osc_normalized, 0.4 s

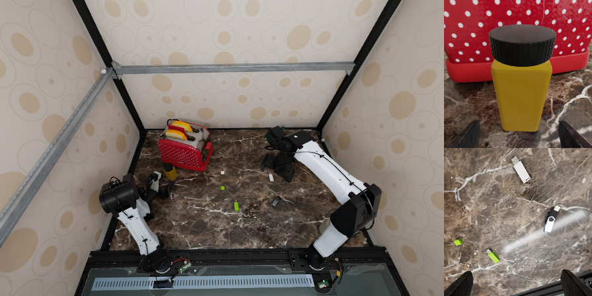R 294 -154 191, 9 5 -99, -53 -84 -9, 84. L 366 353 28, 86 -46 -20, -47 -88 1, 75. Camera -107 72 873, 63 -1 -78, -2 -100 0

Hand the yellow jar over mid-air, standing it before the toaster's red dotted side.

[0.000, 0.000, 0.000, 0.000, 0.000, 0.000, -0.80, -0.129, 0.083, 0.177, 0.075, 0.095, 0.000, -0.60]
